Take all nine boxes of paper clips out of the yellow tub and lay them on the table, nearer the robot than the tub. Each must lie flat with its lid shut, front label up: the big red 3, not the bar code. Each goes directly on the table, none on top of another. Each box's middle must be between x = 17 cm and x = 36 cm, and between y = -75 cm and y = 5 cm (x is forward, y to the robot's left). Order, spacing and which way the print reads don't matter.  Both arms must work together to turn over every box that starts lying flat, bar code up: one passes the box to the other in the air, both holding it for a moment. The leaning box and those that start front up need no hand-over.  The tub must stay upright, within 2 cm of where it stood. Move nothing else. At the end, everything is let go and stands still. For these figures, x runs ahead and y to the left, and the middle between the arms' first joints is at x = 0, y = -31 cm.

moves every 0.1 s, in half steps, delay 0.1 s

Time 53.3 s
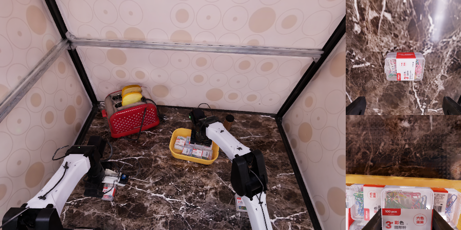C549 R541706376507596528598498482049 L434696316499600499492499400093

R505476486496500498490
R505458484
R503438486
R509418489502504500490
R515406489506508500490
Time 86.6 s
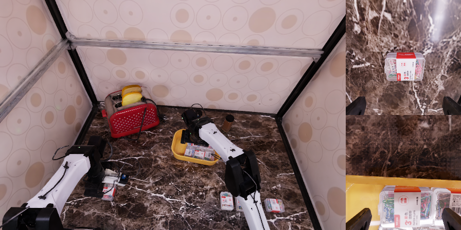C549 R534707377509595531599496484085 L434696316499600499492499400094

R502528498494498498500
R502522498
R502518498
R502518498
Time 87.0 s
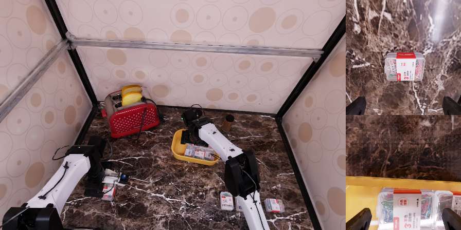C549 R534708377509595530599496485085 L434696316499600499492499400094

R496514500
R488510499
R482510501
R478510499
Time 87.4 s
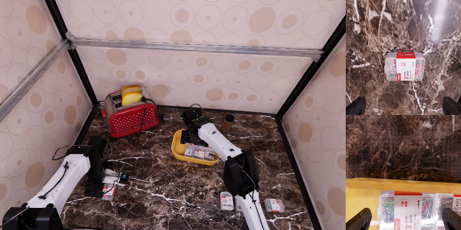C549 R534708378509595530599495485085 L434696316499600499492499400094

R476510497
R472510494
R466510494
R462508492
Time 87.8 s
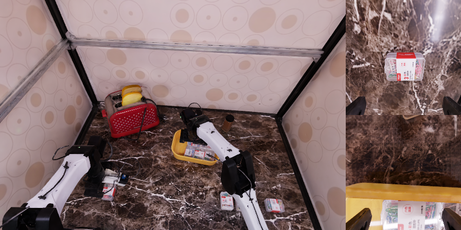C549 R533708379510595530599494485085 L434696316499600499492499400094

R463508490
R465508488
R471502486
R477496487496502504500
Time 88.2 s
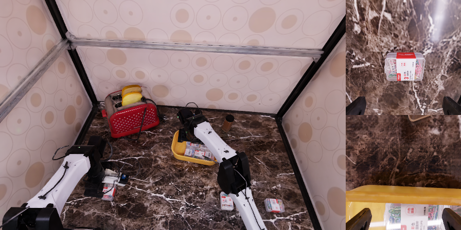C549 R531708380512595530598493484085 L434696316499600499492499400094

R485478479498502506500
R492462473498502508500
R500442462497500510500
R507420452499500512500
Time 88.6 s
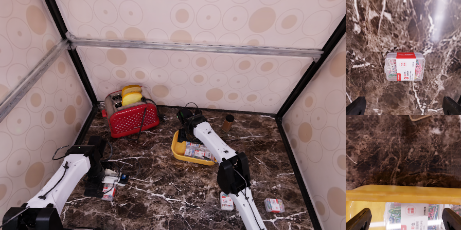C549 R531708379511595530599493484085 L434696316499600499492499400094

R504422462501502512500
R499418486509502511500
R494426500511502509500
R494442500510502507500
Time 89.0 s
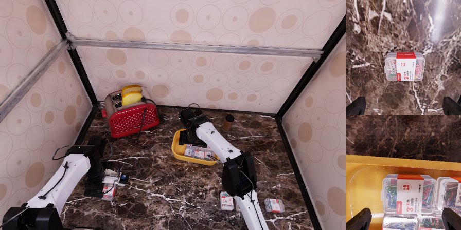C549 R532705373508597525599495486085 L434696316499600499492499400094

R496444500510502507500
R496444500510502505500
R496448500510502505500
R498458500508502504500
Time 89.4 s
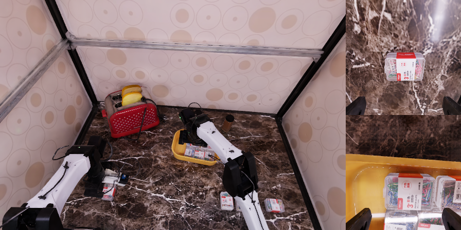C549 R531703373507596526599497485085 L434696316499600499492499400094

R502476500
hold
R500512498
R500514498
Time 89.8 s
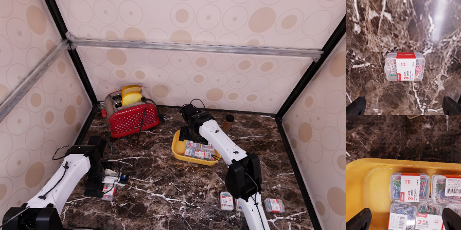C549 R531697374505595530599500484085 L434696316499600499492499400094

R502512498
R502512498
R500512498
R500512498
R500510500
R500510500
R500510500
R500510500
R500508500
R500508500
R500508500
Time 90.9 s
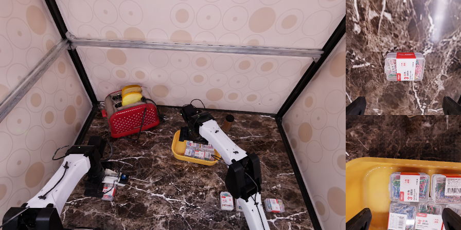C549 R531697374505595530599499484085 L434696316499600499492499400094

R500506500
hold
hold
hold
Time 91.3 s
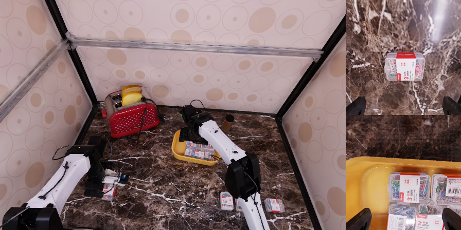C549 R531698373506596529599499484085 L434696316499600499492499400094

hold
R509490489499502490500
R515480477497504482500
R515488485497504482500
R506496496501502486500
R501516516502500492500
R500534530502500494500
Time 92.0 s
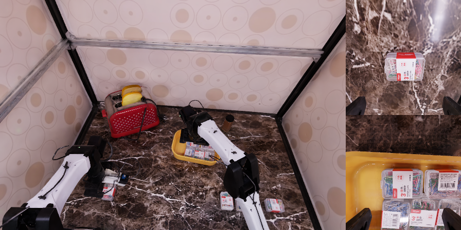C549 R533698372512596526598492483085 L434696316499600499492499400094

R498540538
R500536540506500496500
R502518530506500498500
R504508528508500498500
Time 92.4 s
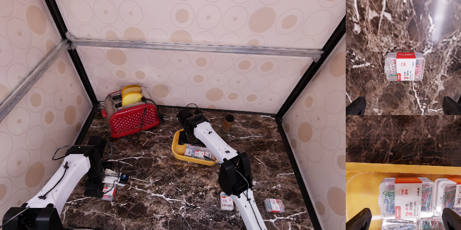C549 R532708374514596524598490483085 L434696316499600499492499400094

R504502526510500501500
R505504522508498498500
R501510516
R499514512
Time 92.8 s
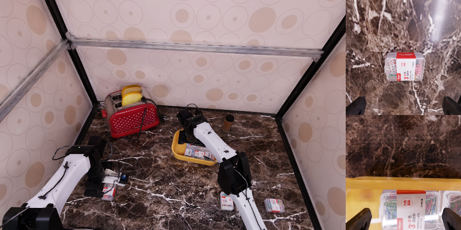C549 R532709377513596526598491482085 L434696316499600499492499400094

R500512508
R496510508502498498500
R492506508
R491502510504498500500
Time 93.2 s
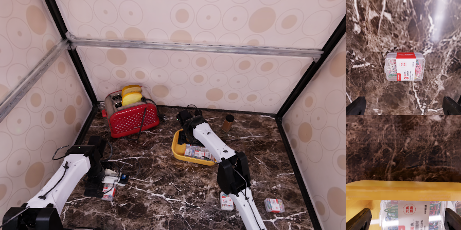C549 R531711377513596526598491482085 L434696316499600499492499400094

R489500509506500508500
R488496507507498516500
R488496505505498516500
R486494505505498514500
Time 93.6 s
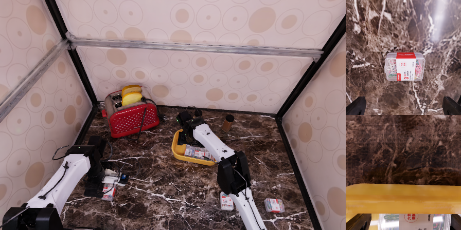C549 R531713378512595528598493482085 L434696316499600499492499400094

R486492505503498510500
R490492501502498506500
R492492502
R492490502
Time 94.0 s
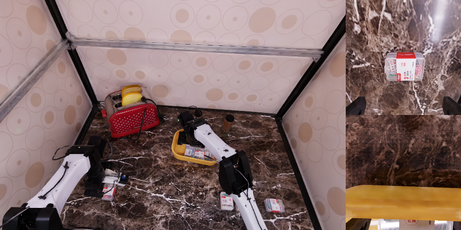C549 R531713378509596528598496482085 L434696316499600499492499400094

R494492502
R496492502
R498492502
R498490502
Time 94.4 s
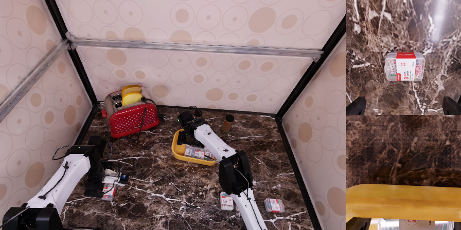C549 R530713378507596528598498482085 L434696316499600499492499400094

R500490502
R500490502
R500492502
R500492502
R500492502
R500492502
R500492502
R500492502
R500492502
R500492502
R500492502
R500492502
R500492502
R500494502
R500494502
R500494502502500502460
R500494502502500502460
R500496500502500502460
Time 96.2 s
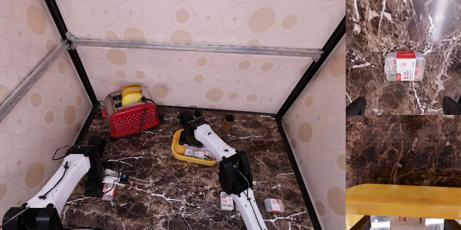C549 R530713378507596528598498482067 L434696316499600499492499400094

R498502500500500500460
R500506498500500500460
R502496496496500498490
R506484494494500498490
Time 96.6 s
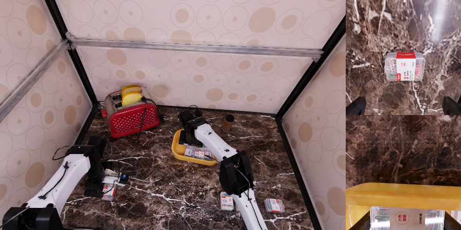C549 R530712378507596529598499482068 L434696316499600499492499400094

R506466494
R504458496
R509452481496500498490
R516450465496500498490
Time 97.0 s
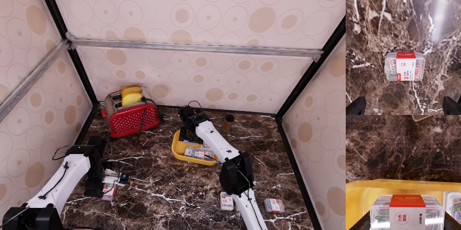C549 R529703379505595531598500483068 L434696316499600499492499400094

R522444441494498498490
R522424431
R517418425504498502490
R511428419506498502490
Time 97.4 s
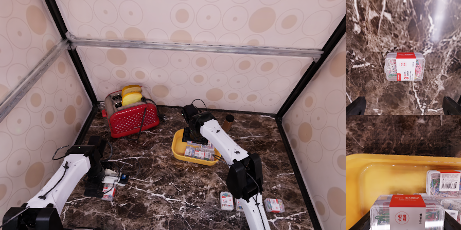C549 R534694371506596528598499482068 L434696316499600499492499400094

R506460406504496500490
R498484404504496500490
R503506390
R511512380502498498490
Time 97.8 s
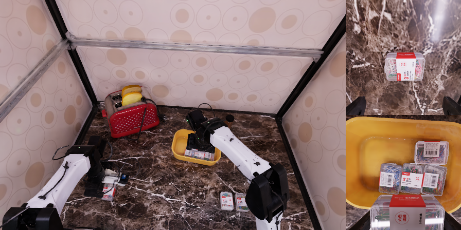C549 R536686353504596529599500486068 L434696316499600499492499400094

R516508369
R516502365506498498490
R511508376508500500490
R509516390508500500490
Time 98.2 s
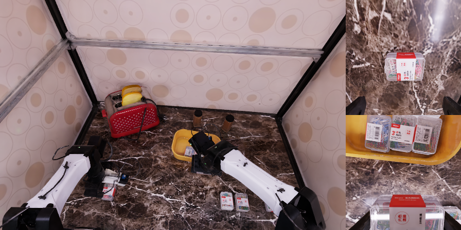C549 R539686329503596528599500490068 L434696316499600499492499400094

R505548418508502502490
R502576438508504500490
R501594458506504500490
R498596474506504500490
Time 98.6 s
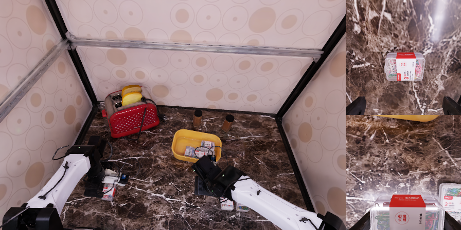C549 R541694312501596529600502492068 L434696316499600499492499400094

R494582494508504500490
R494570506508504500490
R497560510506504496490
R504562502500504492490
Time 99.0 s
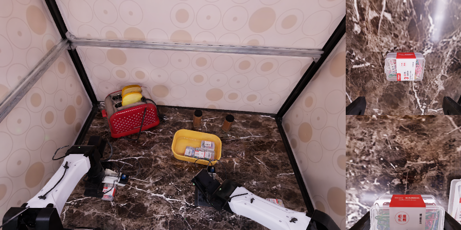C549 R541706308500596529600503492068 L434696316499600499492499400094

R508550498499504490490
R508534498499502490490
R506522502500502492490
R506518500500502492490
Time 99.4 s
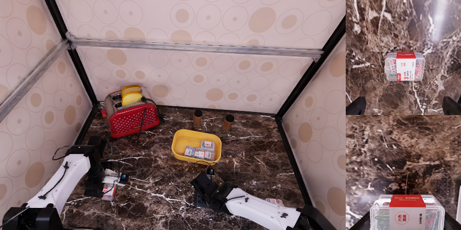C549 R541710308500596529600503491068 L434696316499600499492499400094

R508520498499502490490
R510520497499502490490
R508518496496502492490
R506510498
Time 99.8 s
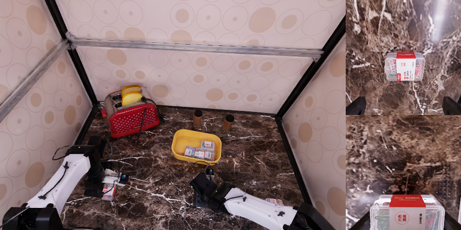C549 R542712308502596529600501491068 L434696316499600499492499400094

R504504500
hold
hold
hold
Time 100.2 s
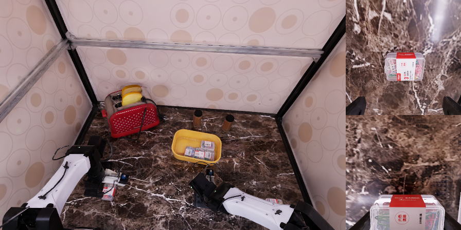C549 R542713308504596529600499490068 L434696316499600499492499400094

R502500498500500498527
R502500498500500498527
R504496494498500498524
R505492490496498498500
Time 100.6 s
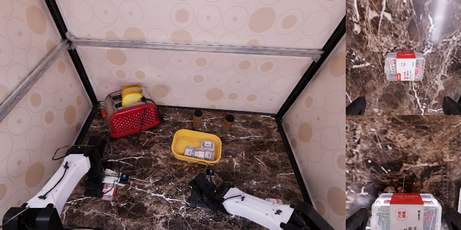C549 R542713308504595529599499490093 L434696316499600499492499400094

R507478488496498496500
R507464484494498496500
R505438490
R502418498498500500500
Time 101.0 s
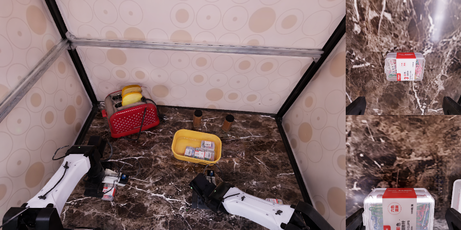C549 R544712306507596526599495490094 L434696316499600499492499400094

R505398524496502500500
R511392545492502498500
R516394573490502497500
R519408587488500495500
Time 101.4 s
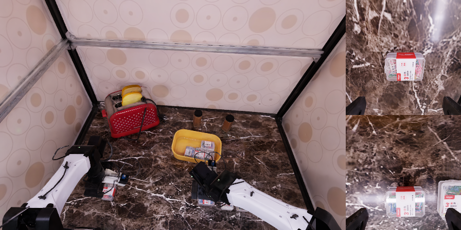C549 R543696313506596528599497488094 L434696316499600499492499400094

R520446599482496493500
R519472611482494495500
R523492620480494495500
R523500622480494495500
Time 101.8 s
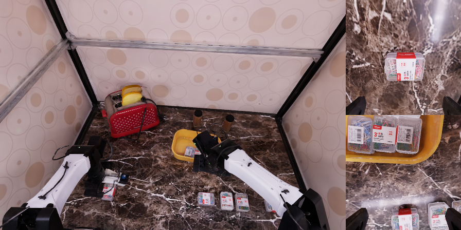C549 R546686334511596525598494483094 L434696316499600499492499400094

R517498611482494497500
R516498599484494499500
R513498581486492499500
R512498573488494501500
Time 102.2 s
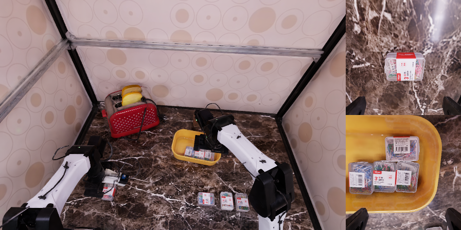C549 R549686356514597521598490481094 L434696316499600499492499400094

R506510560490494501500
R501522552494494504500
R500536530492494504500
R499544518492494504500
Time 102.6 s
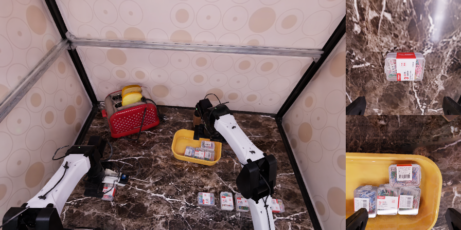C549 R549688369515597521598489482094 L434696316499600499492499400094

R500530508492496506500
R498514508496496506500
R498504506498496506500
R498498506500496506500
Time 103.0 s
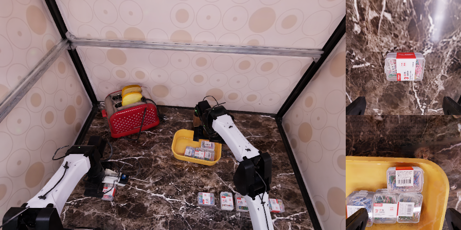C549 R550692370516597518598488483094 L434696316499600499492499400094

R498500504500496506500
R498500504500496506500
R498500504500498506500
hold
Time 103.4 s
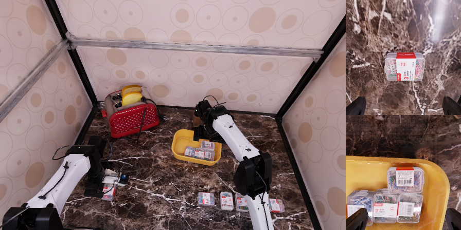C549 R550692370514597518598489484094 L434696316499600499492499400094

hold
hold
hold
hold
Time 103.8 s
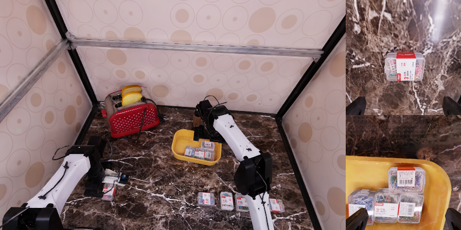C549 R550693370513598517598490484094 L434696316499600499492499400094

hold
R502520508502500500496
R503542514
R505564516
R509574515
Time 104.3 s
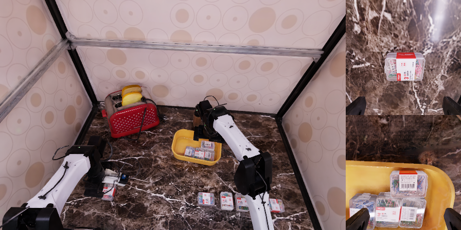C549 R549695372512597519598491484090 L434696316499600499492499400094

R507560510
R506558508
R504550506
R504546504
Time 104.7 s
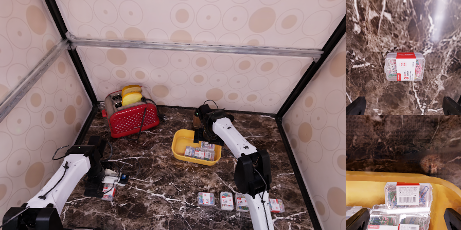C549 R551702373512597519598491484090 L434696316499600499492499400094

R502546502
R502544498
R502540494
R498534494
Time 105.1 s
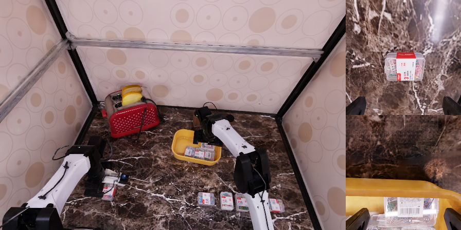C549 R550707374512597520598491484090 L434696316499600499492499400094

R492532496496502502500
R492528494
R490528493495502510500
R490528491497502516500
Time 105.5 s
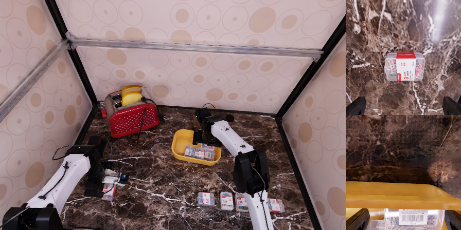C549 R550709375511597520598492484090 L434696316499600499492499400094

R491526489497502514500
R494516492497502510500
R496496500502502506500
R498492502
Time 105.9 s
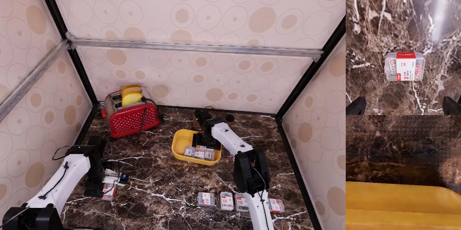C549 R549713374506598518599497485090 L434696316499600499492499400094

R500492500
R500492498
R500492498
R500494498
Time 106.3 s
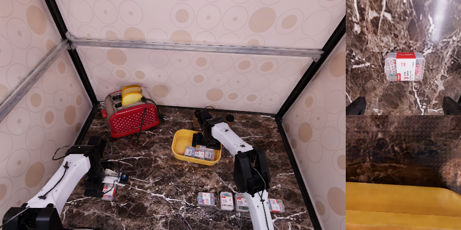C549 R548713374505598518599498485090 L434696316499600499492499400094

R502492498
R502492498
R502492498
R502492498
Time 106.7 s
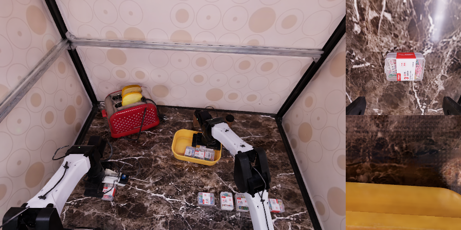C549 R548714374504598518599499484090 L434696316499600499492499400094

R500492500
R500492500
R500494500
R500496500
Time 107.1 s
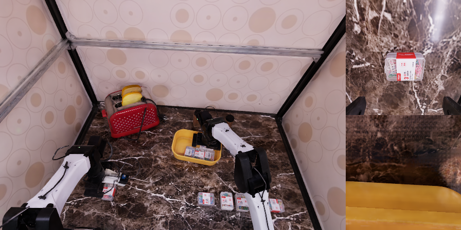C549 R548713374504598519599499484090 L434696316499600499492499400094

hold
hold
hold
hold
R500500500500500500460 L500500500500500500488
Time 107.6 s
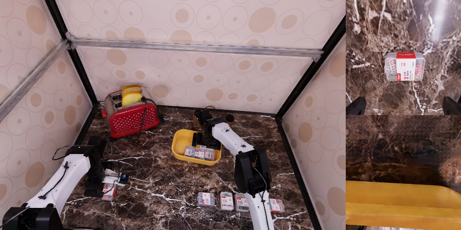C549 R548712374504598519599499484090 L434696316499600499492499400094

R500500500500500500460 L500500500500500500488
R500500500500500500460 L500500500500500500493
R500500500500500500460
R500500500500500500460
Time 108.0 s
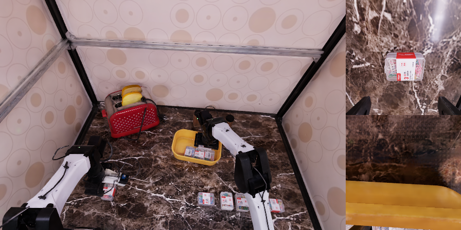C549 R548712374504598519599499484068 L434696316499600499492499400082

R500500500500500500460
R502490498498500498490
R504478494494500498490
R504462494
R504450494
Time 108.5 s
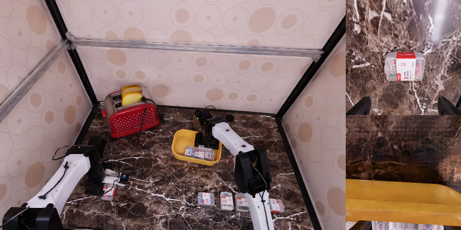C549 R548711373504598518599499484068 L434696316499600499492499400082

R502440492
R501426490498498502490
R489408491503498516490
R475400490506496528490
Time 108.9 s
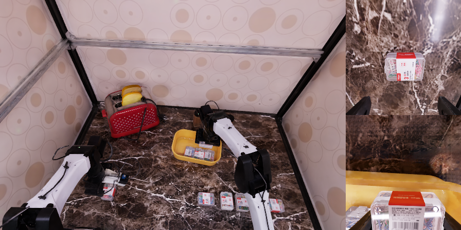C549 R548703373504598517599499484068 L434696316499600499492499400082

R463396486511494549490 L528490500497500482500
R453394485516494567490 L554480499494498466500
R448412473516492571490 L586462505493498445500
R440428470518492571490 L607446512494498432500
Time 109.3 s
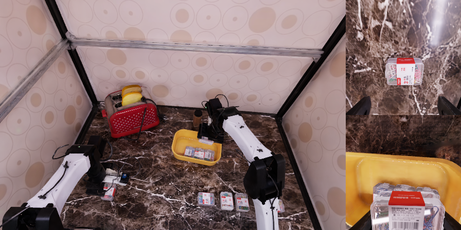C549 R546687369484596522597520484068 L438695316507600498492499400082

R428444466520490573490 L623432519493498419500
R422450463519488577490 L633424524491498411500
R418446457521488579490 L639418528494500407500
R418436457523488584490 L640414530496500404500
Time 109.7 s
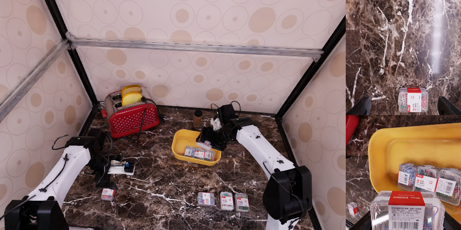C549 R540682358454585524586550487068 L453687321541591497493500400082

R423430453523490584490 L644410535500502402500
R425424451525490584490 L644410545506502400500
R427424450525490584490 L646416541504504400500
R427422450525490584490 L644424533500506400500
